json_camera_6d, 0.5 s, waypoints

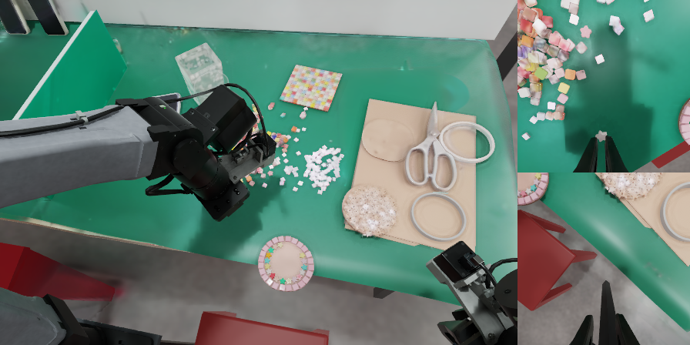R 244 189 405, -11 14 98, 87 -46 16, 22. L -49 49 573, 23 37 90, 61 66 -43, 9. Camera 566, -10 -48 -87
{"right": {"position": [0.244, 0.189, 0.405], "rotation": [-0.474, -0.877, 0.076, 0.874, -0.458, 0.160], "gripper": 0.022}, "left": {"position": [-0.049, 0.049, 0.573], "rotation": [0.755, -0.651, 0.078, 0.614, 0.661, -0.431], "gripper": 0.009}}

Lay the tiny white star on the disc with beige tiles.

{"right": {"position": [0.244, 0.189, 0.405], "rotation": [-0.474, -0.877, 0.076, 0.874, -0.458, 0.160], "gripper": 0.023}, "left": {"position": [0.127, 0.042, 0.536], "rotation": [0.792, -0.610, 0.020, 0.552, 0.702, -0.450], "gripper": 0.000}}
